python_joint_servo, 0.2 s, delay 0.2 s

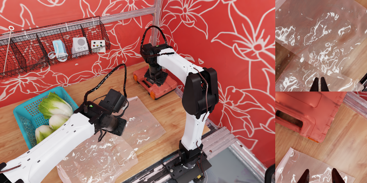R joints -2 103 95 -73 15 56, 363 -357 173, 15 -25 -96, -86 -52 0, 35. L joints -60 109 97 -57 -4 -8, 232 -73 156, 25 -29 -93, -77 -64 -1, 5. Camera -88 2 742, 59 -32 -75, -47 -88 1
right.servo_j([-0.028, 1.803, 1.665, -1.279, 0.262, 0.971])
right.gripper.move(0.035)
left.servo_j([-1.041, 1.894, 1.696, -0.990, -0.062, -0.142])
left.gripper.move(0.005)

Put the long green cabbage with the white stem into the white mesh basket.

right.servo_j([-0.029, 1.811, 1.667, -1.278, 0.264, 0.972])
right.gripper.move(0.036)
left.servo_j([-0.927, 1.774, 1.688, -1.047, -0.153, -0.338])
left.gripper.move(0.023)
